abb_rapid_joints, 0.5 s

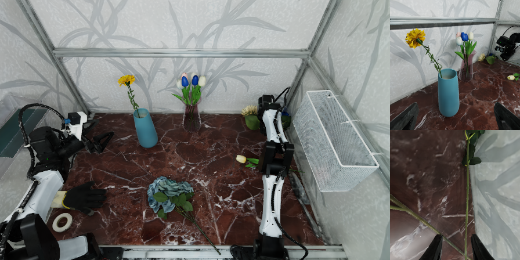R joints -8 153 149 -72 32 -4, 539 -473 68, 12 -55 -82, -16 -83 53, 32. L joints 19 73 49 13 58 8, 378 282 299, 76 -64 -10, -65 -76 2, 95. Camera -115 -63 885, 64 0 -77, 0 -100 0
T_ROB_R: MoveAbsJ [-7.9,153.4,148.9,-71.7,32.5,-4.5], vmax, fine, tool0;
T_ROB_R: g_MoveTo 32.4;
T_ROB_L: MoveAbsJ [19.4,72.9,49.1,13.4,58.4,7.8], vmax, fine, tool0;
T_ROB_L: g_MoveTo 94.6;

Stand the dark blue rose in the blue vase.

T_ROB_R: MoveAbsJ [-8.2,152.9,148.1,-72.8,34.2,-3.3], vmax, fine, tool0;
T_ROB_R: g_MoveTo 32.6;
T_ROB_L: g_MoveTo 94.8;
